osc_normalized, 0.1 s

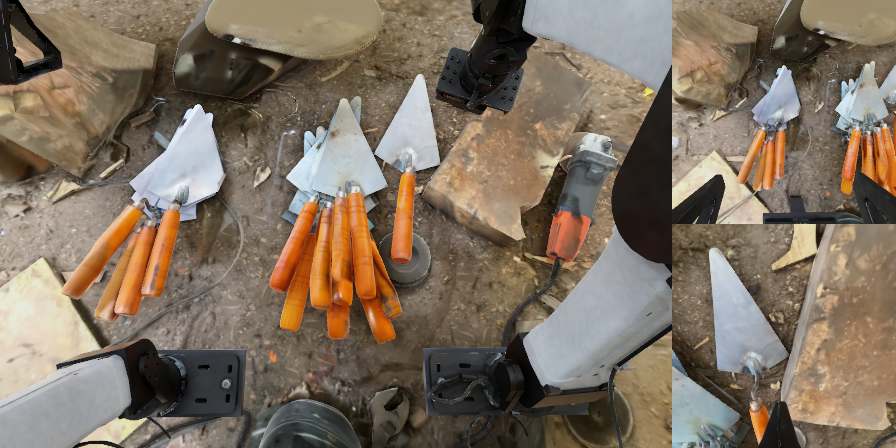R 401 -203 159, 16 -5 -99, -36 -93 -1, 0. L 272 271 423, 44 -2 -90, 0 -100 2, 95. Camera 59 -4 667, 29 0 -96, -1 -100 0

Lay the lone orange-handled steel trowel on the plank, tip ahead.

[-0.056, 0.030, -0.013, -0.004, 0.005, 0.028, 0.68, 0.000, 0.000, 0.000, 0.000, 0.000, 0.000, -1.00]
